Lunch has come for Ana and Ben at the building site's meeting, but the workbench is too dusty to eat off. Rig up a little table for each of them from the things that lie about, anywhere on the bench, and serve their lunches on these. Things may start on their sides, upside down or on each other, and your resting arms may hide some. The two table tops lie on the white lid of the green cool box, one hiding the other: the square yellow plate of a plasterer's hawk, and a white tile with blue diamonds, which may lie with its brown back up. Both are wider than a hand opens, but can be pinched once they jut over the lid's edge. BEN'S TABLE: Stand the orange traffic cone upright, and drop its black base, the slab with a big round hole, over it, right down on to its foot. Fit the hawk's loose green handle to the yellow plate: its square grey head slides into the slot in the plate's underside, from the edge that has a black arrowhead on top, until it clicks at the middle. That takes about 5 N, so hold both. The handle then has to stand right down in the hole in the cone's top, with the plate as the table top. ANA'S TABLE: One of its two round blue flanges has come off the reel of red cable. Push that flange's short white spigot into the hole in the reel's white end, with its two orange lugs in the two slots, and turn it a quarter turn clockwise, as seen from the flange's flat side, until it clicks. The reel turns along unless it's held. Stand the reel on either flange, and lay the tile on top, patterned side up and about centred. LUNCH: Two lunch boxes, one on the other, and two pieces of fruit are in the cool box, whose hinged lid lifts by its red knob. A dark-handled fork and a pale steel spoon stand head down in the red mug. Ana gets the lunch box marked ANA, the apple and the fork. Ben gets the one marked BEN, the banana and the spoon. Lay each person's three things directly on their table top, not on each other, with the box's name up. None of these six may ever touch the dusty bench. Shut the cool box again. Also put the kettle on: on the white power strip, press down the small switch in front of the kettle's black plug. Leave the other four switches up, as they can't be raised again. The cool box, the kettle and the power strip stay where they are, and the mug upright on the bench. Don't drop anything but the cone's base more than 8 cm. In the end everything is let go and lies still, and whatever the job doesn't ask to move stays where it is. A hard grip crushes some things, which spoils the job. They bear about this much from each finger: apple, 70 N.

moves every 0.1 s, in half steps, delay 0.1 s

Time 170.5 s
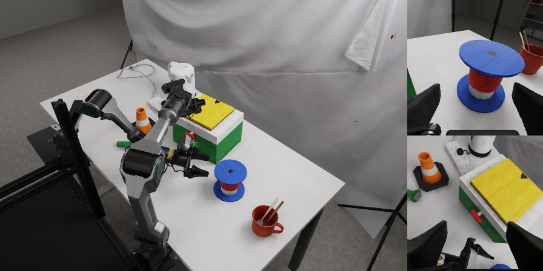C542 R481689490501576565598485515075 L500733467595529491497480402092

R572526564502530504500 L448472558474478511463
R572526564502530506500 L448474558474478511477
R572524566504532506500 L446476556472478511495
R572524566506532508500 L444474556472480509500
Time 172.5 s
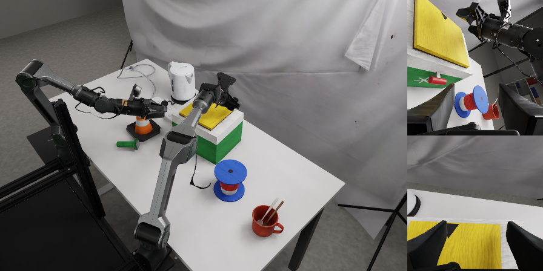C542 R523707534533566568580519443075 L458694500597523511525415454055

R522510513508512502500 L433488524468492497500
R514504506504506500500 L427490524466492497500
R508498504 L439498518470492497500
R506498502 L435504516468492497500
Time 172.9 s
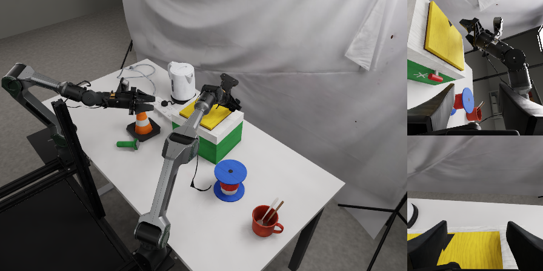C542 R525708535535565568577522439075 L448687504598518513521407471055

R506500502 L427508518462492497500
R504502502 L442514514470494501500
R504502502 L442522512468494501500
R504500500 L438528512464494503500
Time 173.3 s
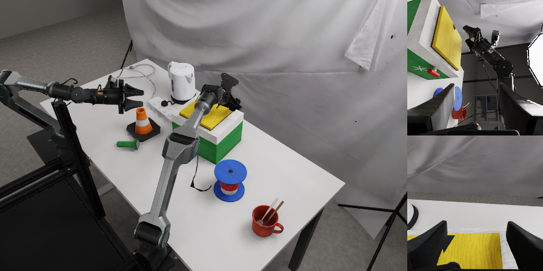C542 R525708536535565568577522439075 L438685506598515515517402488055

L432540512454490503500
L434550508452490505500
L444564506450488510500
L450570506452488515500
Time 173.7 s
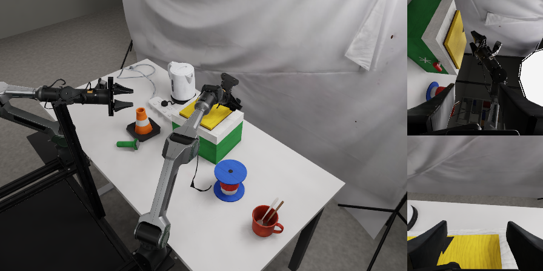C542 R526708536536564568577521439075 L427688510597516518514402514055

L460578505451488519500
L466584503453486523500
L472588505457486525500
L476590507457484527500
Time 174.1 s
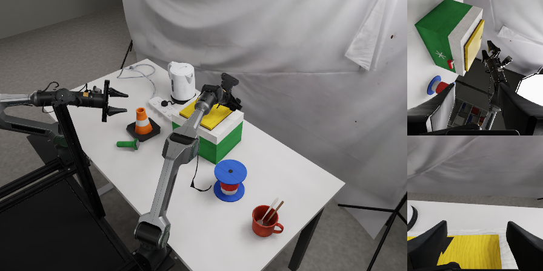C542 R526708536536564568577521439075 L421697512594528520518410540055

L478590509459484529500
L478590509459484531500
L478592509459484533500
L478592507457484535500
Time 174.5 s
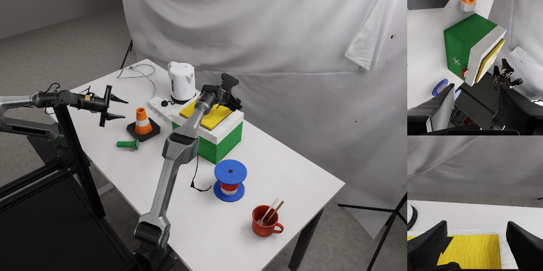C542 R526708536536564568577521439075 L418707514587543522523423560055

L478592505457484535500
L478590503457484533500
L476584503459486533500
L476582501459486533500
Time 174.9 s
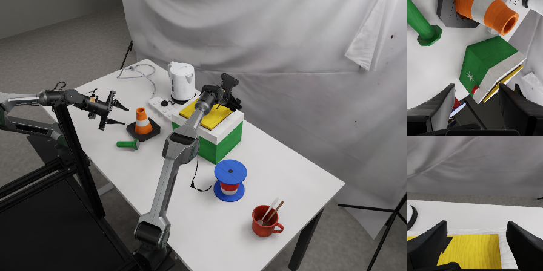C542 R526708536536565568577521439075 L416719517577561520526442577055

L474580497457484531500
L474574495455484531500
L474568495455484529500
L474562493457484527500
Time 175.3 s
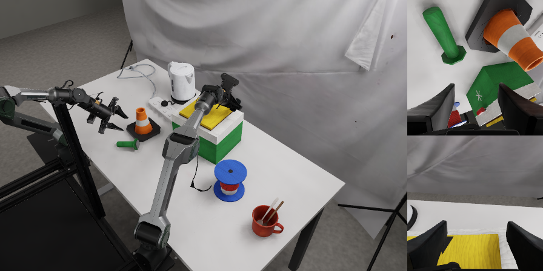C542 R526708536536565568577521439075 L412730519564576513525463590055

L480544489467490519500
L482538487469490517500
L482534487472492515500
L482532485474492515500
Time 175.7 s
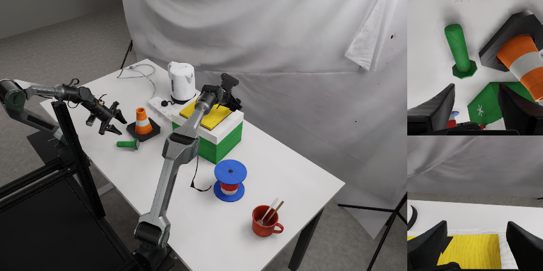C542 R526708536536565568577521439075 L410736520556583507521478595055

L484530486476494513500
L488522486480496509500
L486522486482496509500
L486520484480496509500
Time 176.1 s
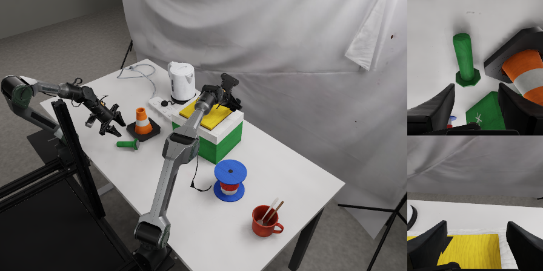C542 R526708536536565568577521439075 L408739520552585502518486597055

L486522484478496509500
L486522484480496509500
L488516484484498508500
L492510484488500506500
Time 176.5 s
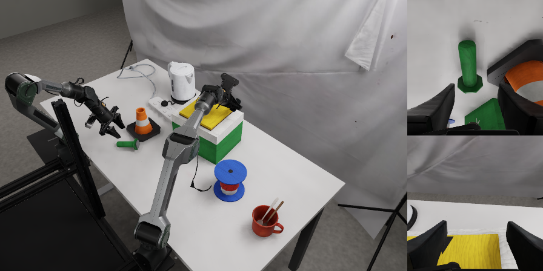C542 R526708536536565568577521439075 L407741519548588498515494599055

L494508484490500504500
L494508484490502504500
L492508484490502504500
L492508484492502504500
